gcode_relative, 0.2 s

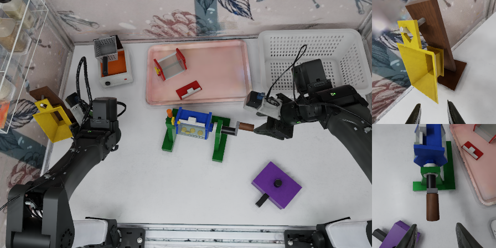R 300 -130 196, 14 60 -79, 97 -22 0, 49. L 327 418 142, 39 79 -47, 75 -57 -34, 32. Camera -11 7 905, 40 8 -91, 2 -100 -8

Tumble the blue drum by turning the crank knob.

T1 G91 G1 X1.0 Y8.0 Z-9.4 A0.0 B0.0 C0.0 S49.7
T2 G91 G1 X0.0 Y0.0 Z0.0 A0.0 B0.0 C0.0 S32.1
